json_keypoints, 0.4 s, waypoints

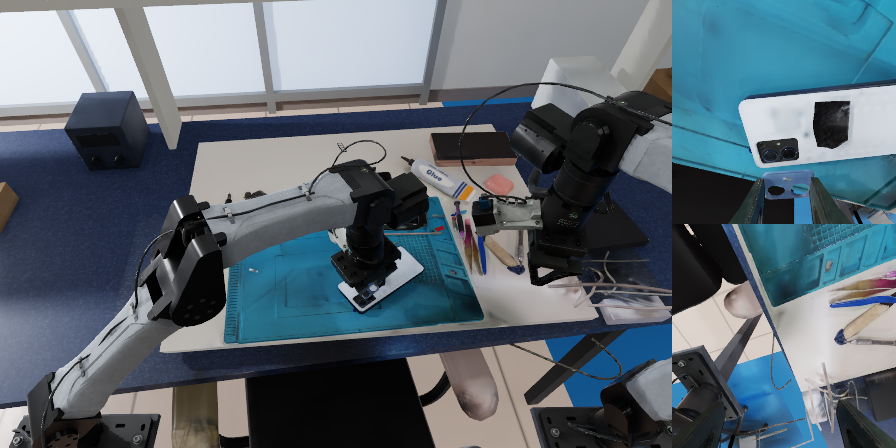R 209 -292 185, -2 -1 -100, 96 -26 -1, 82. L 241 -43 60, -1 -8 -100, 52 -85 6, 33. Camera -157 19 710, 64 -1 -77, -1 -100 0
{"right": {"points": [210.5, -290.8, 305.1, 159.2, -278.8, 185.8, 257.9, -305.6, 184.5]}, "left": {"points": [242.4, -32.9, 179.4, 255.0, -65.4, 61.5, 227.4, -20.1, 58.1]}}

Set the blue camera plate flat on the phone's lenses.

{"right": {"points": [209.4, -291.2, 305.1, 158.5, -279.1, 185.3, 258.5, -305.4, 184.8]}, "left": {"points": [238.6, -35.4, 176.0, 251.4, -64.4, 57.9, 227.3, -25.1, 54.7]}}
